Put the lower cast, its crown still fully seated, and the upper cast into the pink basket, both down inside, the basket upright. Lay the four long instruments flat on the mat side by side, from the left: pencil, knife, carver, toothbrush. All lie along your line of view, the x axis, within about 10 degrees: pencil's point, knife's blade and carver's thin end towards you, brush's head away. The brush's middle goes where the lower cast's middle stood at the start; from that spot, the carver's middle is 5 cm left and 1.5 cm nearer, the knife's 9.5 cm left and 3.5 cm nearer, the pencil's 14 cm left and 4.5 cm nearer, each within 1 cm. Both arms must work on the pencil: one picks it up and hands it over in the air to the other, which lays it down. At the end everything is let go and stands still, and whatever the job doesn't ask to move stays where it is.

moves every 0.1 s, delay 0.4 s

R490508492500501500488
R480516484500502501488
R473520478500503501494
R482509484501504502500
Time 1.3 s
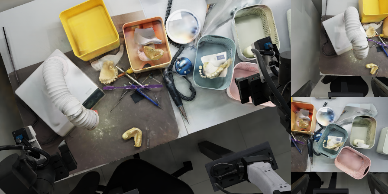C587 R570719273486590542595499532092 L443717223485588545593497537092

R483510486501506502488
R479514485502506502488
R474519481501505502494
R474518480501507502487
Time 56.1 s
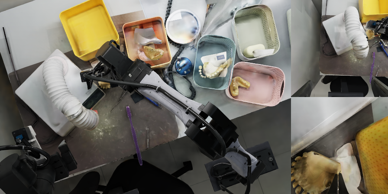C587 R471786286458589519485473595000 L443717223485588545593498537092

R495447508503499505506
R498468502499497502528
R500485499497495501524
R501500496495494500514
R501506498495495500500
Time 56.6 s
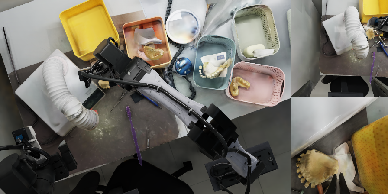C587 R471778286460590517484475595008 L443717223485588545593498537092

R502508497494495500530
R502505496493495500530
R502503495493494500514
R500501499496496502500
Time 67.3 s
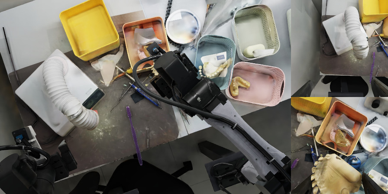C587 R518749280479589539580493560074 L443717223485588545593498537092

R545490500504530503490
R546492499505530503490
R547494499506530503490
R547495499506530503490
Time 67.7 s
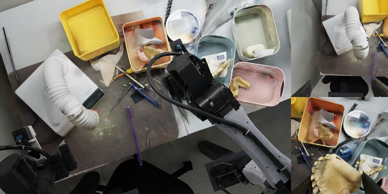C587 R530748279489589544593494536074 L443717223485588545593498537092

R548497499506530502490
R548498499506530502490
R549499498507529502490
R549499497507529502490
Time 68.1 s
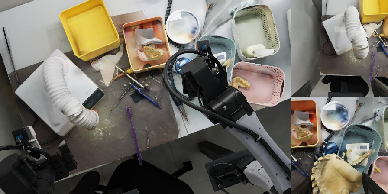C587 R543749278499589545599496510074 L443717223485588545593498537092

R548498498507529501490
R546498499507529501490
R546499499507528501490
R546499499507528501490
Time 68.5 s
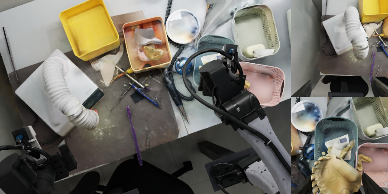C587 R558753276511589544598497482074 L443717223485588545593498537092

R546498499507527501490
R545498499507527500490
R543498498506525500490
R538498499506522499490
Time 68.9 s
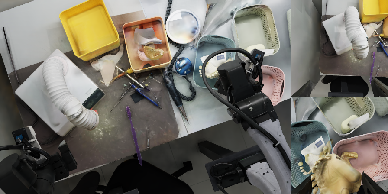C587 R572757274522589540590498456074 L443717223485588545593498537092

R532496500506519499490
R521493501506513498490
R517495501505511498490
R516497501505509497490
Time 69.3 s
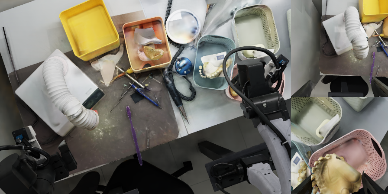C587 R585760273530589534575500434074 L443717223485588545593498537092

R517498501504509497490
R516498501504509497490
R515497501504508497490
R514498501503508497490
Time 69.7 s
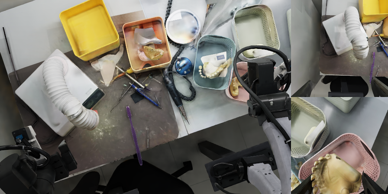C587 R591762273533589531566502425074 L443717223485588545593498537092

R514498501503507497490
R514498501503507497490
R512497501502506497490
R509495501502505497490
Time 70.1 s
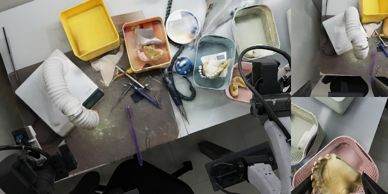C587 R594764272534589530562503422074 L443717223485588545593498537092

R507494502503504497490
R506494503503504497490
R506494502503503497490
R506493502502503497490
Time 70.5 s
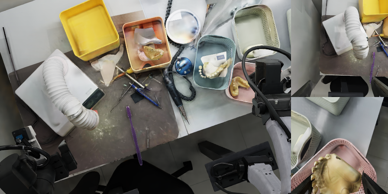C587 R596765272535589529559503419074 L443717223485588545593498537092

R506493502502503496490
R506493502502503496490
R506493502502503496490
R506493502502503497490
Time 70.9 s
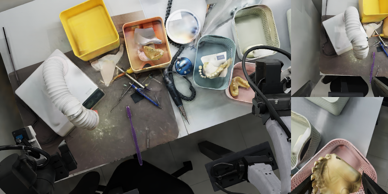C587 R596765272535589529559503419074 L443717223485588545593498537092

R506493502503503497490
R505493503502503497490
R505493502502502497490
R505493503502502497490
R504493503502502498490
R504493503502502498490
R504493503502502498490
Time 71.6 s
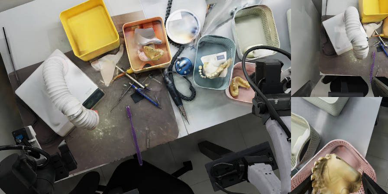C587 R596765272536589529558503418074 L443717223485588545593498537092

R504493503502502498490
R504493503502502498490
R504493503502502498490
R503493503502502498490
R502494503
R501494503
R501495503
R500495503
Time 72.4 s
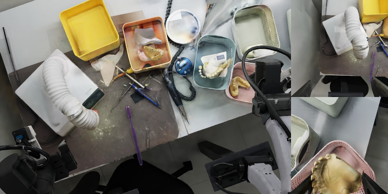C587 R597765272538588529557503418074 L443717223484588545593498537092

R500495503
R501507502497499499490
R501519501492499499490
R502524501490499499490
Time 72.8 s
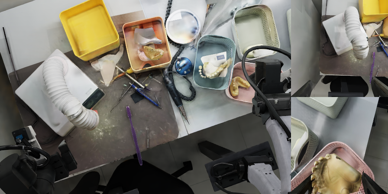C587 R597765272539588529556502417074 L443717223484588545593498537092

R502523502491499499490
R502521500491499499490
R501521498490498499490
R501513499494498499490
R501511499495498499490
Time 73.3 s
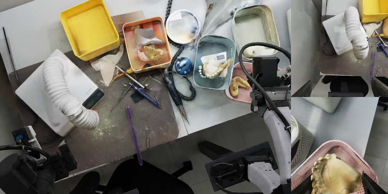C587 R598771272539590521556495417074 L443717223484588545593498537092

R501511499495499499490
R501514498494499499490
R501509499496499500490
R501507499497499500490
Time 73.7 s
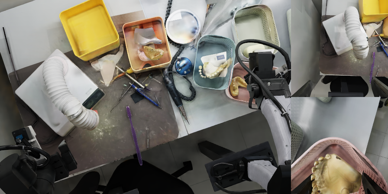C587 R598777271540591512556486418074 L443717223484588545593498537092

R500507499497499500490
R500509498496499500490
R500509498496499500490
R500509498496499500490
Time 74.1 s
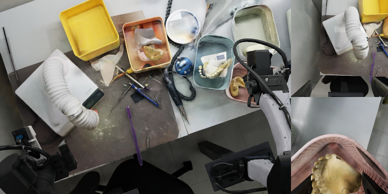C587 R598781270540591507556482419074 L443717223484588545593498537092

R500507499497499500490
R500504500
hold
hold
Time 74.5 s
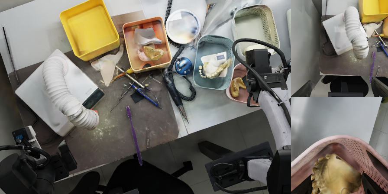C587 R598783269540591503556478420074 L443717223484588545593498537092

hold
R500501501499499500514
R500501501499499500507
R500501501500499500505
hold
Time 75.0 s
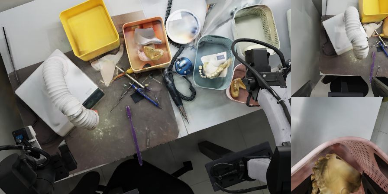C587 R598784269541591502556477420074 L443717223484588545593498537092

hold
hold
hold
hold
